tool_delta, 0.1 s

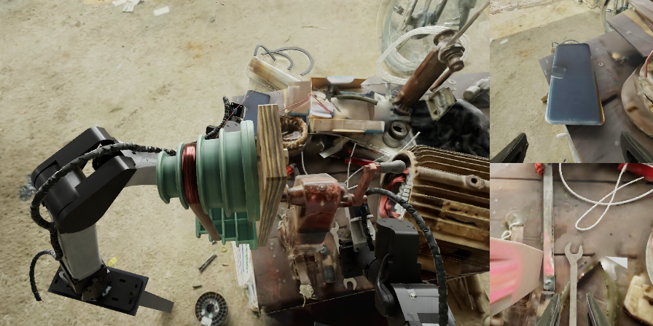R 229 708 173, -11 81 58, 98 -1 19, 26. L -17 730 464, 26 55 79, 95 1 -32, 93. Camera 790, 0 89 46, 100 0 0

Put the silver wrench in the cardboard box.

R495502509497499501499 L500500500500500500501
